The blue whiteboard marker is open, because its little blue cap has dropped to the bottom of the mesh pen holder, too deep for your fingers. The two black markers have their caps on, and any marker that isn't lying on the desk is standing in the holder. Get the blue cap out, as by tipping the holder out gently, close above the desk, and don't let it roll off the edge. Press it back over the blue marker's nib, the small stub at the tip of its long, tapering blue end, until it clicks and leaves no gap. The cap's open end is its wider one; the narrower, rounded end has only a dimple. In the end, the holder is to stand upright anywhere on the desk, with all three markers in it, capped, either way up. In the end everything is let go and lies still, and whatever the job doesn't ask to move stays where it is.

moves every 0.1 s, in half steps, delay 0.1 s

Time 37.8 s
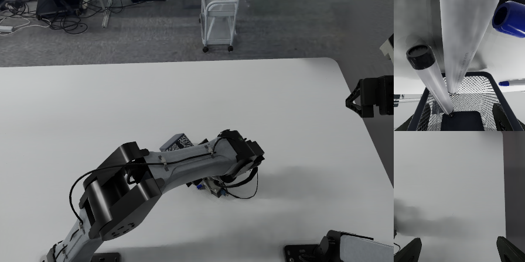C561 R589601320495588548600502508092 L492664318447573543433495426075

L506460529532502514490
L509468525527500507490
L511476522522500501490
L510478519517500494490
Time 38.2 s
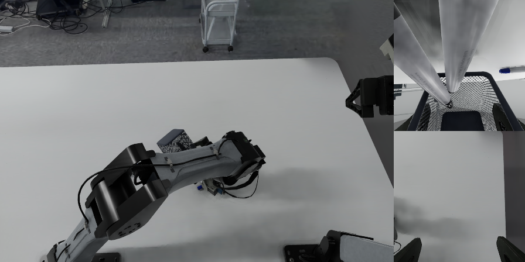C561 R589601320495588548600502508092 L490661320440564549433494426075

L508476517513500490490
L508478515511498489490
L506478513511500491490
L509478511511500489490
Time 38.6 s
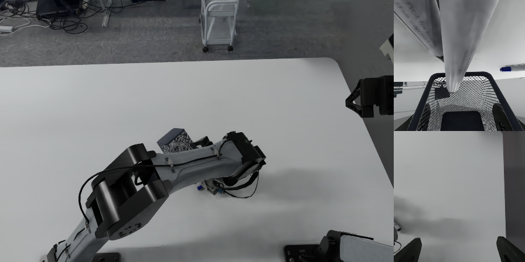C561 R589601320495588548600502508092 L490661320440563550433494426075

L508478513511500489490
L506478513511500491490
L507478511509500491490
L507478511509500491490
L507478511509500491490
L507478511509500491490
L507478511509500491490
L507478509509500491490
L505480507507500493490
L501482504505498495490
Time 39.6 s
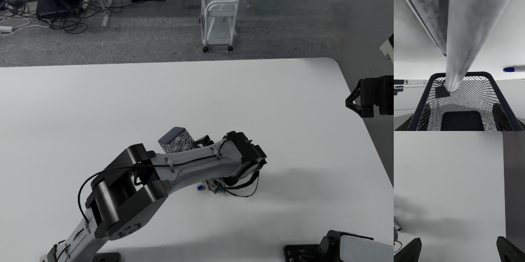C561 R589601320495588548600502508092 L491660321442563551432497426075

L502482502505498495490
L502482502505498495490
L502484502503498494490
L502484502503498494490
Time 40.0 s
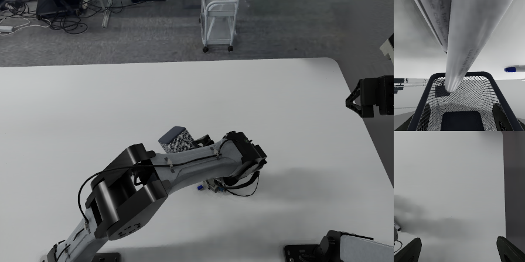C561 R589601320495588548600502508092 L492660321442562552432498426075

L502484500503498494490
L502484500503498494490
L502484502503500494490
L502484500
L502484500
L502484500
L491480505492498485490
L479474507485498476490
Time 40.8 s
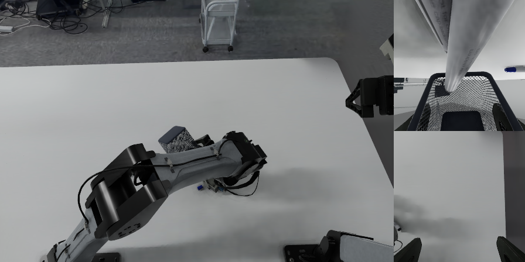C561 R589601320495588548600502508092 L492660322442562553432499426075

L466476518479498475490
L461478521476500479490
L472488515480504485490
L479496507481506492490
